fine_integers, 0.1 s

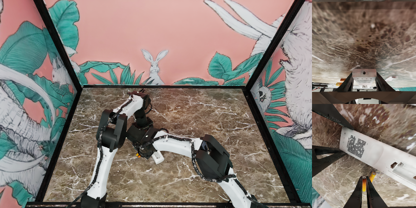R 277 131 32, 29 18 -94, -59 -74 -32, 9. L 365 119 18, -34 -18 -92, 50 -87 -2, 48. Camera -109 61 881, 63 0 -78, 1 -100 0
27653,13070,3242,-26796,9720,-3077,935,36541,11912,1760,28991,7781,-5862,4756

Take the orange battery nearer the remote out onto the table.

28090,13482,2767,-25901,11257,-3028,286,36546,12165,1867,28889,8015,-5875,2958
